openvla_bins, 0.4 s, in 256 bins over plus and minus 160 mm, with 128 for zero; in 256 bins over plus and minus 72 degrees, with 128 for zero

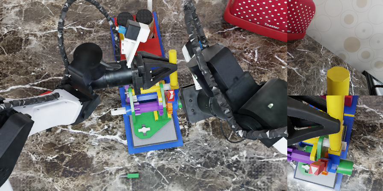R 98 -3 682, -29 -11 95, 93 -28 25, 39. L 59 -66 736, 99 -15 5, 13 55 -83, 16. Camera 853, -1 -36 -93

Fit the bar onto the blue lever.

128 128 128 128 128 128 107 127 124 123 131 129 127 117
